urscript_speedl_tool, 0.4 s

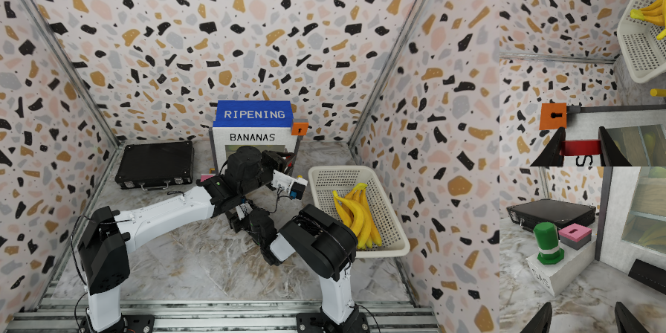R -54 722 417, -61 23 76, 78 1 62, 62. L 123 494 433, 78 18 60, -6 98 -21, 33. Camera 795, 1 77 64, 100 -1 0

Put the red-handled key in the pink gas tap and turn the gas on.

speedl(in_tool([0.003, -0.001, 0.001, 0.00, -0.01, 0.00]), a=5) # right
rq_move(88) # right
speedl(in_tool([-0.086, 0.036, -0.060, -0.29, 0.01, -0.40]), a=5) # left
rq_move(255) # left
